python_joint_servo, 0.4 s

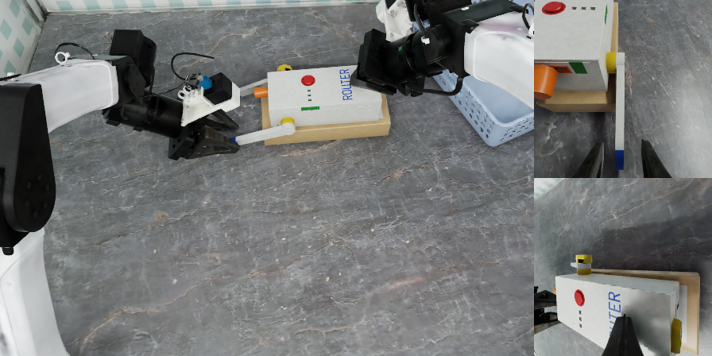R joints 21 127 102 -32 -24 30, 495 -49 101, 34 54 -77, 6 -83 -56, 0. L joints -4 127 85 -39 51 78, 424 149 47, 6 -78 -62, -100 -9 1, 34. Camera -1 5 713, 47 11 -88, 6 -99 -9
right.servo_j([0.364, 2.215, 1.785, -0.555, -0.410, 0.523])
right.gripper.move(0.000)
left.servo_j([-0.070, 2.219, 1.492, -0.678, 0.891, 1.363])
left.gripper.move(0.034)

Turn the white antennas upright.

right.servo_j([0.366, 2.225, 1.804, -0.589, -0.403, 0.519])
left.servo_j([-0.087, 2.250, 1.492, -0.634, 0.890, 1.351])
